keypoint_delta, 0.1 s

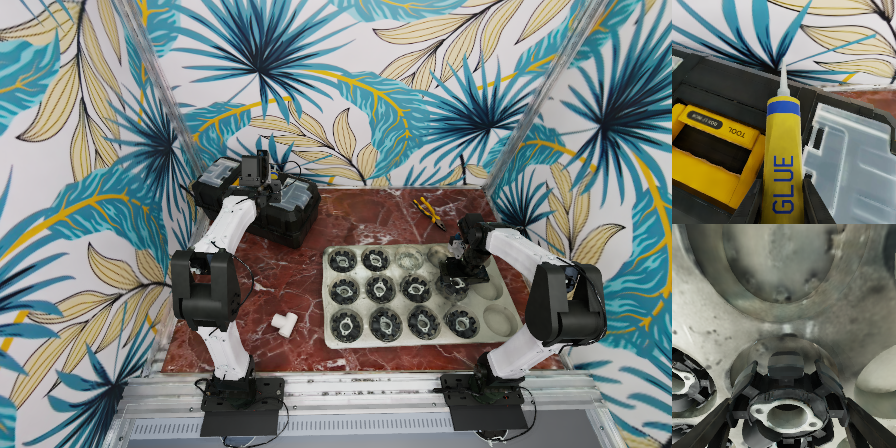R 381 800 411, -1 100 -1, 100 1 3, 83. L -194 644 645, 2 63 78, 100 0 -2, 28. Camera 862, 1 79 62, 100 -2 0

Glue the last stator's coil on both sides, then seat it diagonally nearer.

R500500500517500500483500500 L503503503502493503512493506
